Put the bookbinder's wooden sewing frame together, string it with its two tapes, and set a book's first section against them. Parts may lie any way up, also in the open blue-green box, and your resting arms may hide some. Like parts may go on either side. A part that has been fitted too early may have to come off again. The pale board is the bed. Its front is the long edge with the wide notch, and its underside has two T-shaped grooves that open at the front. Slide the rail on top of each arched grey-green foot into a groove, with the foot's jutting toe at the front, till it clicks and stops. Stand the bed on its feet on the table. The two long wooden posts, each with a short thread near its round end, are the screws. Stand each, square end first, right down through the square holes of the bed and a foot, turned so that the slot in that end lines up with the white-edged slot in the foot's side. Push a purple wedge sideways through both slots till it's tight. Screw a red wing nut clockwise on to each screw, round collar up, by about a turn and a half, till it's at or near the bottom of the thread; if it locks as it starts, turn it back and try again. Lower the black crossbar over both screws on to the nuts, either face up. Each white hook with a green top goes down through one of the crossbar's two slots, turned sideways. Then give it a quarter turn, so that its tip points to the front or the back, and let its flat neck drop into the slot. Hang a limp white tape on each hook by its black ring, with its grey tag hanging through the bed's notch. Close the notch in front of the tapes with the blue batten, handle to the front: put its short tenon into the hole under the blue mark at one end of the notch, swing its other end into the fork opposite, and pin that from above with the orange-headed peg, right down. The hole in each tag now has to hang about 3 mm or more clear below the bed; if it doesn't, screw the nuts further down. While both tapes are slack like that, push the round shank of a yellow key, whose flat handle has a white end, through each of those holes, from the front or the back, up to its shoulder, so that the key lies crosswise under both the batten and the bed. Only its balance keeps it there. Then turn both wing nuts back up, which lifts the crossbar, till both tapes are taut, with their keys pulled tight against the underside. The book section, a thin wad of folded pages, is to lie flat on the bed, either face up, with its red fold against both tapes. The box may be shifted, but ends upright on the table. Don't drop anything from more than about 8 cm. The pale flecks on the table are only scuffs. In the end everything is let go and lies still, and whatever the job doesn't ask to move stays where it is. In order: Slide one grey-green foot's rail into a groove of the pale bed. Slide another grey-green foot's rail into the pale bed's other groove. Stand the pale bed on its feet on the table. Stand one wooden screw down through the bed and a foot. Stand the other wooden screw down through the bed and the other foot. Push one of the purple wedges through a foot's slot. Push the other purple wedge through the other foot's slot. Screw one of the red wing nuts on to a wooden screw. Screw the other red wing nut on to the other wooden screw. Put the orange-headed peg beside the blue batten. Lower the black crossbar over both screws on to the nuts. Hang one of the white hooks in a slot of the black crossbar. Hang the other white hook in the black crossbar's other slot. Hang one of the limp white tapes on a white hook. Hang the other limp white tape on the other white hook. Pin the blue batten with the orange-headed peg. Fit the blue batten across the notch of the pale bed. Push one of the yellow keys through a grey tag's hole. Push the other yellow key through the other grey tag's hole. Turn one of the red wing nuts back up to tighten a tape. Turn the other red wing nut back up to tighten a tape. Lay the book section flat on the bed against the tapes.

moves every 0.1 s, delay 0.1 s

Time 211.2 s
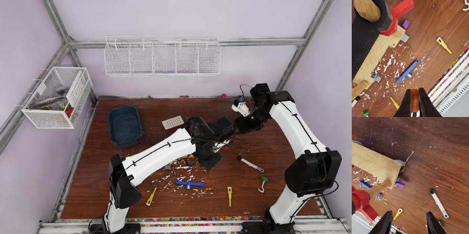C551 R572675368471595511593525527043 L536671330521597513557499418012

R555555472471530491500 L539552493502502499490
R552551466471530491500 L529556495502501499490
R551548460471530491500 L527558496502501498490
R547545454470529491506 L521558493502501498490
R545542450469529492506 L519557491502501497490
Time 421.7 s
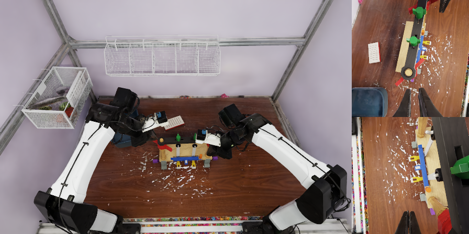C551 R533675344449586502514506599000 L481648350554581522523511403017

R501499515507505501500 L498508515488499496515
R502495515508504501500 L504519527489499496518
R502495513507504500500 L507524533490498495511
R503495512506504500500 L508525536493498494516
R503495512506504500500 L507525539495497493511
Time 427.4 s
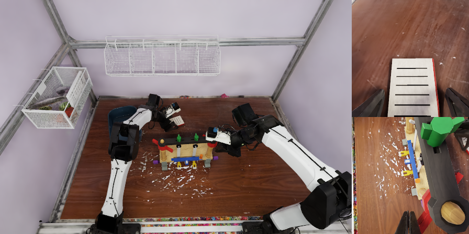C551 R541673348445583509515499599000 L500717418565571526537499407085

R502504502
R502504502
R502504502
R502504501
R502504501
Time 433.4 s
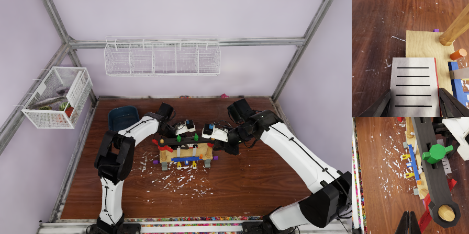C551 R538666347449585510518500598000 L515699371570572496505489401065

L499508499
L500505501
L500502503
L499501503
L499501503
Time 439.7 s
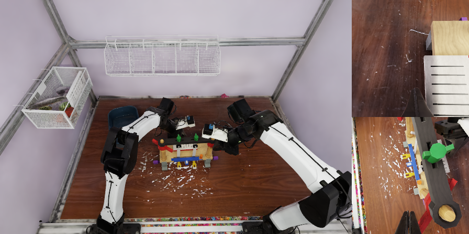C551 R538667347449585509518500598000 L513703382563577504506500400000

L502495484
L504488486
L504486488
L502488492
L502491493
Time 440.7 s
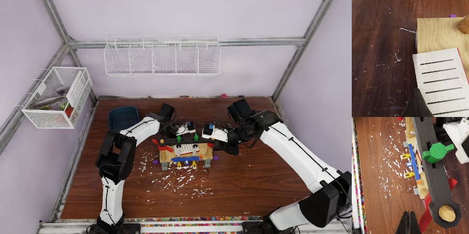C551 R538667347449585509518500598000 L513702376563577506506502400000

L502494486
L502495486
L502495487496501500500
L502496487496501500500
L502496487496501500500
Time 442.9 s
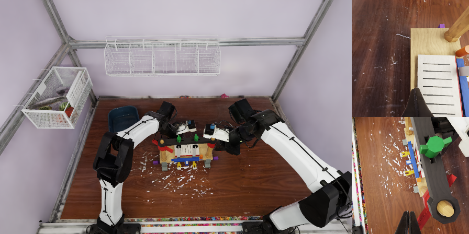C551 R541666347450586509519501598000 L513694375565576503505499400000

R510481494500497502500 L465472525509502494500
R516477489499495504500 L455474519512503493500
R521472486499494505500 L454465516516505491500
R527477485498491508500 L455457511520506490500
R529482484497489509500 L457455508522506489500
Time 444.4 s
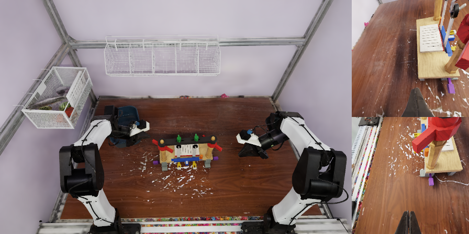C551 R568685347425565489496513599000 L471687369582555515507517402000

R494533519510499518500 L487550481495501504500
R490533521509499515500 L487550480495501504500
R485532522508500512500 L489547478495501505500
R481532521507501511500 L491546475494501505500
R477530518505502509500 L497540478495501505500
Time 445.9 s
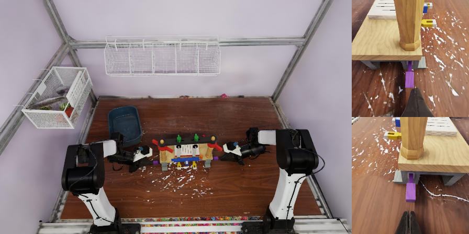C551 R555714359414551495493498600000 L472711351582557504506499400000

R496494499497502504500 L497507504501500503500
R496495499497501504500 L498505503
R497497499498501503500 L499503501
R498498499
R499500498
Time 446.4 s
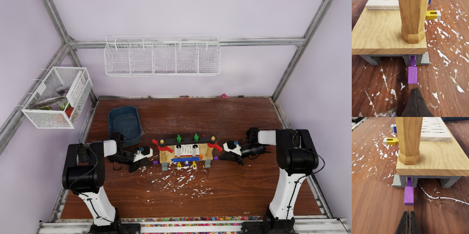C551 R554712359412547496495500600000 L471713351580560505506500400000

R500500498
R500501498
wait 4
R497500499 L503499501
R494500499 L505499501
R492500500 L507498502
R492499502 L509498502
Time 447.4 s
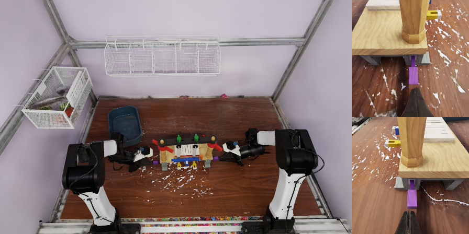C551 R552713357412547494494503600000 L472713352580560505505500400000

R492498504 L510499502
R490497504503500500500 L510499501
R488496504504499500500 L511499501
R485495504505498500500 L514498500
R485494503506497500500 L514497499
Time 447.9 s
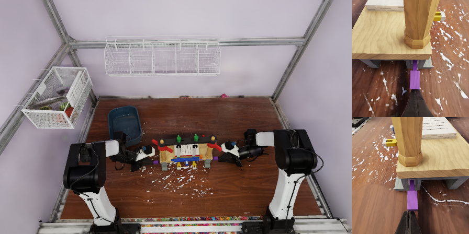C551 R552714357412547495498506600000 L473714352579561505507498400000

R485494503507497500500 L515496499502502498500
R488494504507497501500 L512494499502502497500
R492494505508497501500 L509493499503502496500
R497494505508496501500 L504493498503502496500
R500494505508496501500 L500493498503502496500
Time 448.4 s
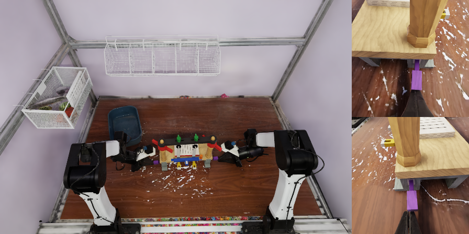C551 R552714357412548496499506600000 L474714352578562505509497400000

R503494505507496501500 L498493498503502496500
R503495505505497500500 L498493498503502496500
R506496506504498500500 L497493498502501496500
R508498505503499500500 L494494498501501497500
R510499505 L493494499501501497500
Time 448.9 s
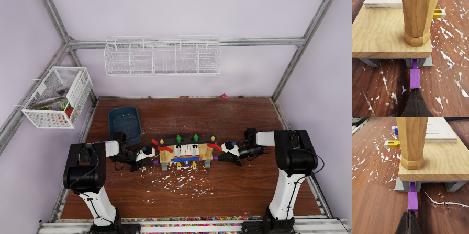C551 R552713357412547494495502600000 L472714352579561505506500400000

R512499505 L492494499
R511499506 L495495499
R508499505 L497496498
R505499504 L500497498
R504499504 L501496499
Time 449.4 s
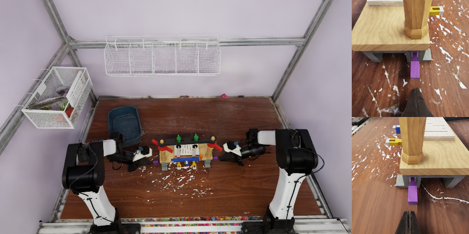C551 R554713357412547494495502600000 L470714352579561505505501400000

R504499505 L501496500
R505499505 L501496500
R504500505 L500497500
R503501503 L500498500
R502502501
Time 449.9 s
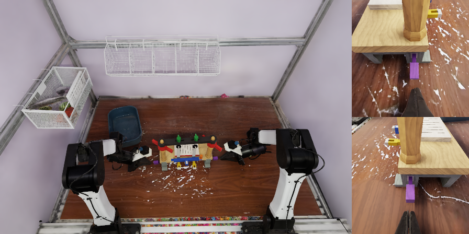C551 R555712359412547495495500600000 L470713352580559505506501400000

R501501500
hold
hold
hold
R507495500496500499519 L493495510504498504500
R514489501493500498519 L486489520508496507500
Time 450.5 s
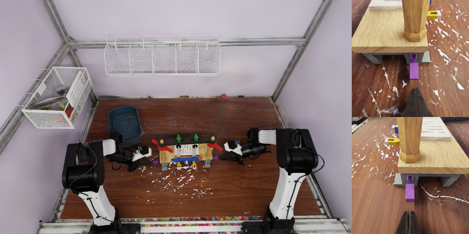C551 R555712359412547495495501600005 L470712352581559505506501400000

R520485500490500498533 L481483529511494510500
R522484496487499497520 L478479533513493512500
R521484491484499497529 L480478533512493513500
R520484488483498497519 L481479532511493512500
R519483487483498497529 L486482530509493511500
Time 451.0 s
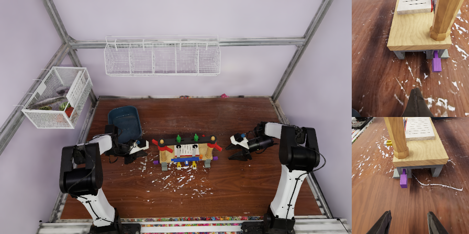C551 R564706362413549492497511599056 L465706363575564517511514402000

R519483488483498497520 L490483527507493510500
R517484488484498498523 L495484526505493509500
R515485488485498498513 L499484526505494508500
R509490488488498499507 L506485525503495507500
R504494489491498500500 L512488523502496506500
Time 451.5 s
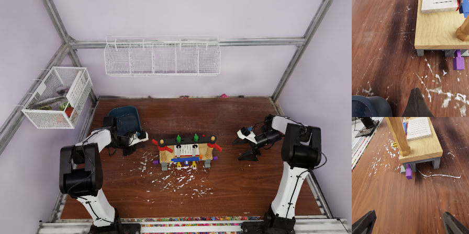C551 R572700362415550485497524597088 L464701371569568524515518403000

R500497490493498500500 L518491522499496505500
R499499492495498500500 L522496521497496504500
R499499494496499500500 L526499522495496504500
R499499495497499500500 L529499521495496504500
R499499496 L532497520495496504500
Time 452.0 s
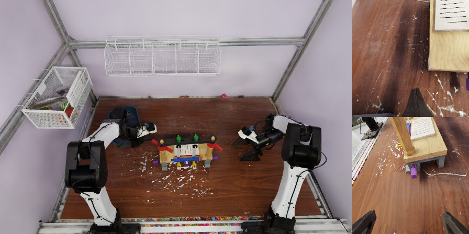C551 R572700360415549482496529596088 L474698379568570521514515402000

R499500497 L533496518495495504500
L534497517495495504500
L534498516495494504500
L534498514496494504500
L534498513496494504500
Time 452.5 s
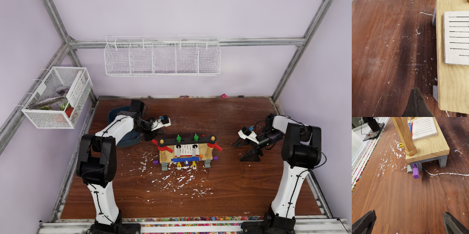C551 R572700359415549481496530595088 L490696383567573516514509401000

L535498509496495503500
L536500506497496503500
L534504497496499503500
L533506491496502504500
L529507487497504504500
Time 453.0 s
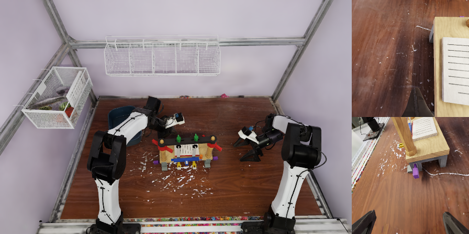C551 R572700359415549481496530595088 L505695382566574510512503401000

L526507486498505504500
L518508490499503504500
L513507495500501503500
L507508499
L505508501502499502500
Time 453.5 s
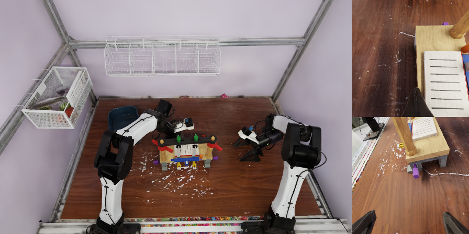C551 R572700359415549481496530595088 L512698376565576502504498400000

L504510501502499502500
L503513501502499503500
L502513501502498503500
L502511502502498503500
L501509503502498502500
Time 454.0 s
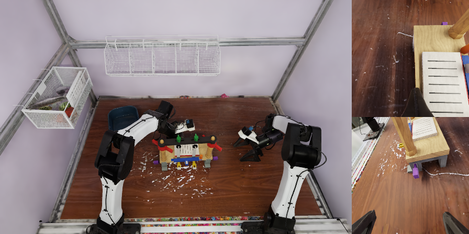C551 R572700359415549481496530595088 L513699375565576501504498400000

L502507504503498502500
L501507504503498502500
L501507504503498502500
L501506503502499502500
L501503503
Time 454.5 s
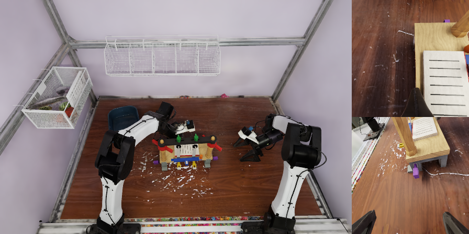C551 R572700359415549481496530595088 L513700375564577503505499400000

L501501502
hold
hold
hold
hold
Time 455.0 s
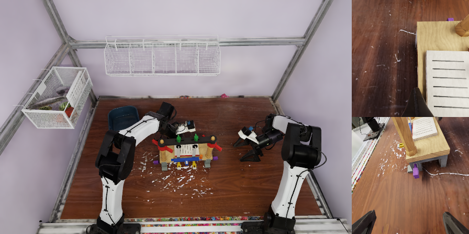C551 R572700359415549481496530595088 L513701376564577504506500400000

L501500497
L501499494
L501500493
L500499493
L500496494
L500496493
L500496491
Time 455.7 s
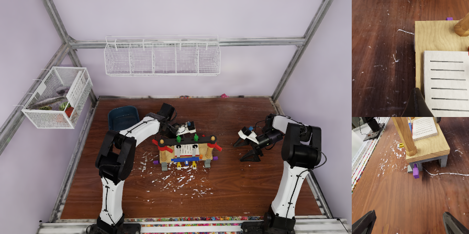C551 R572700359415549481496530595088 L513702375564577504506500400000

L500496490
L500496489
L499496489
L499496490
L498496491
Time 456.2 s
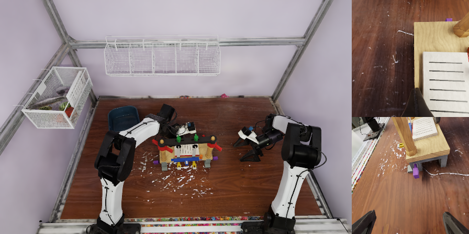C551 R572700359415549481496530595088 L514702374564576505506501400000

L498496491
L498496491
L498496492
L498496493
L498497496
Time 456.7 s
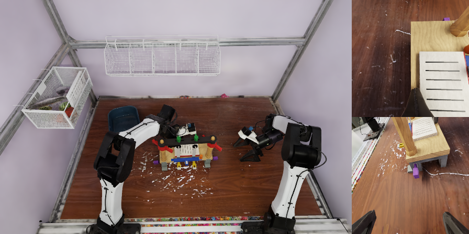C551 R572700359415549481496530595088 L514702373563577504506501400000

L499498497
L500498498
L500497499
L500498499
L500498499
hold
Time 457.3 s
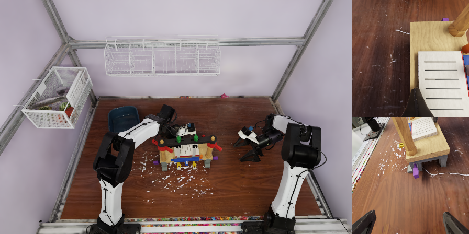C551 R572700359415549481496530595088 L513701373563577505506501400000

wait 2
L499499502
L497499505
L497498508
L498497512
L499487518
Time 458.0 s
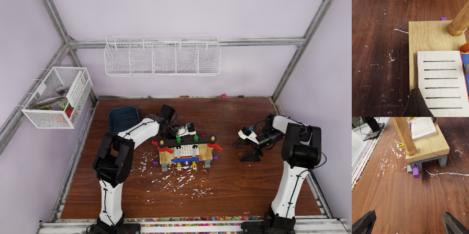C551 R572700359415549481496530595088 L513700372563578503505499400000

L499481523
L499478527502500499514
L498481527502499500510
L497486524501499500528
L497487523501500500519
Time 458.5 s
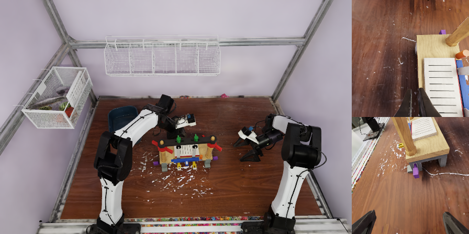C551 R572700359415549481496530595088 L513689377564577503506500400019

L497487524501500500532
L497485525501500501522
L497484526501500501533
L496485525501500501522
L495489522500500501527
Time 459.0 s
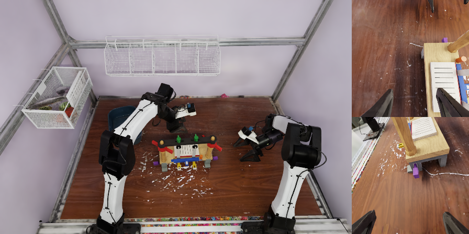C551 R572700359415549481496530595088 L513678384564577504506500400072

L495492520500500501516
L496500516500500501508
L497507512
L498511510
L499511513
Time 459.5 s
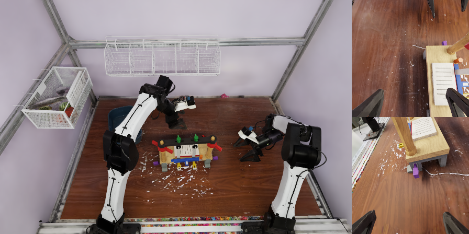C551 R572700359415549481496530595088 L512673385563577502506498400087

L500510515
L500510516
L500508515503500499500
L500503512503500499500
L501498508503500499500
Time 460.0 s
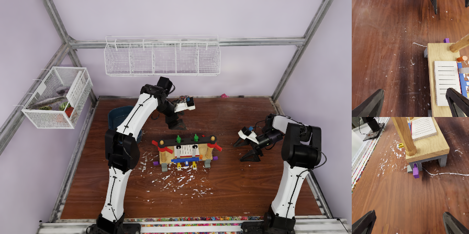C551 R572700359415549481496530595088 L511677388563578502506498400087

L502496504503500499500
L501498501
hold
L500500497
L500501497
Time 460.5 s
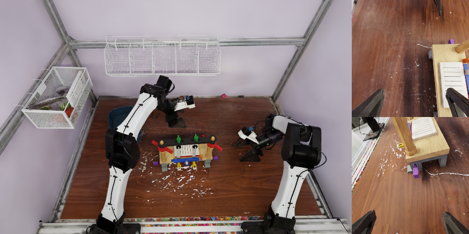C551 R572700359415549481496530595088 L512676390564577504506501400087

L500501497
L500500497
L500498497
L500497498
L500496499
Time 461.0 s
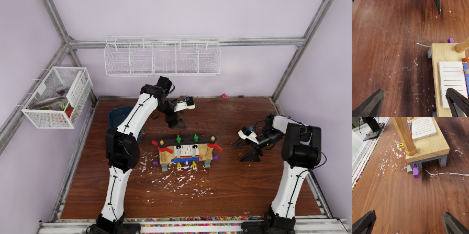C551 R572700359415549481496530595088 L512677389563577503506499400087

L500495500
L499495500
L499495500
L500495500
L500496499
L500496500
L499497500
hold
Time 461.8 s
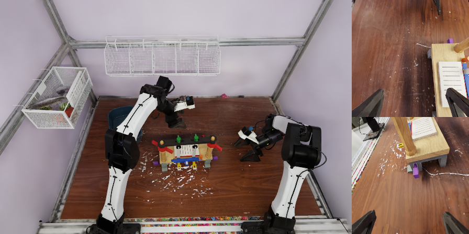C551 R572700359415549481496530595088 L512676389564577504506500400087

hold
hold
hold
hold
hold
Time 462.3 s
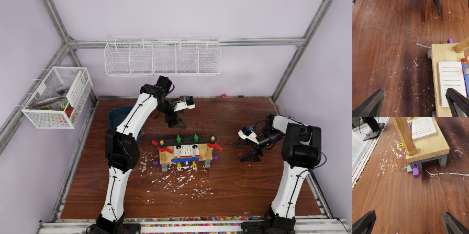C551 R572700359415549481496530595088 L512676389564577504506500400087

hold
hold
hold
hold
hold
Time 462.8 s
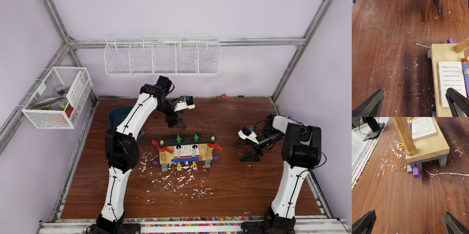C551 R572700359415549481496530595088 L512676389564577504506500400087

hold
hold
hold
hold
hold
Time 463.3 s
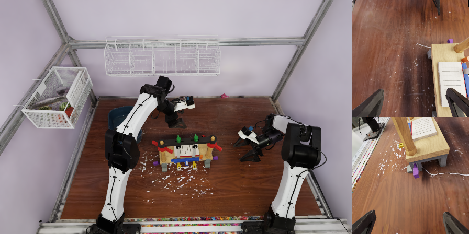C551 R572700359415549481496530595088 L512676389564577504506500400087

done
